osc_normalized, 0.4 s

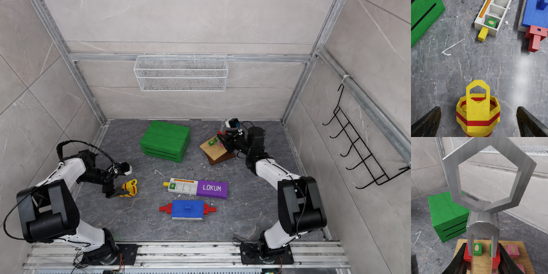R 437 -142 222, 71 67 -21, 69 -73 -2, 31. L 261 285 95, 17 -62 -77, -97 -26 0, 88. Camera -138 -54 877, 65 -1 -76, -1 -100 1

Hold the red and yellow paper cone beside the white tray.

[0.024, -0.035, -0.044, 0.002, 0.002, -0.026, 0.39, 0.000, 0.000, 0.000, 0.000, 0.000, 0.000, -0.92]
